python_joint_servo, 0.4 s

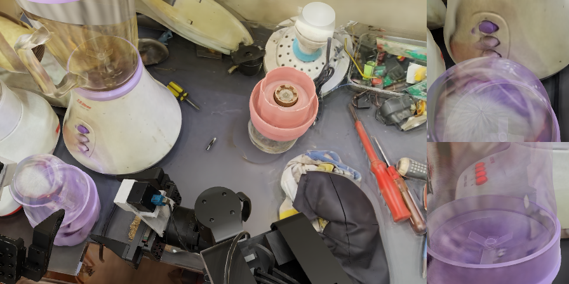R joints 29 120 34 77 -52 -6, 287 175 77, 15 98 -9, 99 -15 -2, 93. L joints 50 59 41 -35 42 50, 251 263 163, 80 -9 -59, -19 -97 -11, 95. Camera 123 -1 666, 45 6 -89, 14 -99 0
right.servo_j([0.514, 2.099, 0.588, 1.352, -0.900, -0.110])
right.gripper.move(0.093)
left.servo_j([0.872, 1.036, 0.714, -0.610, 0.737, 0.868])
left.gripper.move(0.095)

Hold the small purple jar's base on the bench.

right.servo_j([0.577, 2.193, 0.744, 1.372, -0.936, -0.065])
right.gripper.move(0.095)
left.servo_j([0.815, 1.297, 0.943, -0.741, 0.770, 0.938])
